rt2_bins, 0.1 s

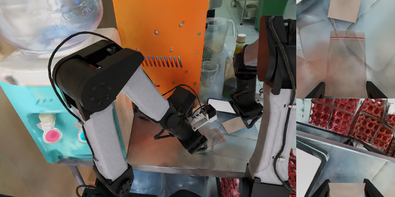R 336 -216 35, 4 -18 -98, -96 -29 2, 55. L 245 -50 14, 32 -52 -79, -85 -52 0, 66. Camera -248 6 565, 78 16 -60, 14 -99 -8

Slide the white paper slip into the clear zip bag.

0 127 128 124 126 128 127 109 128 128 129 126 127 128 77
